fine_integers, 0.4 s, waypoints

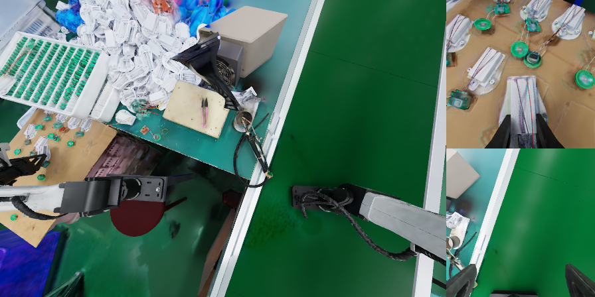R 276 -350 306, 44 3 -90, 0 -100 -3, 94. L 90 843 -95, 68 11 -72, 16 -99 1, 26. Camera 74 4 442, 17 3 -99, 5 -100 -2
27604,-34984,30586,-30319,154,-7059,9400,9037,84301,-9547,-28561,-2341,-11499,2578

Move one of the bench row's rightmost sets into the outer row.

27594,-34975,30601,-30316,150,-7064,9400,9283,84497,-11917,-28352,-2488,-11981,0
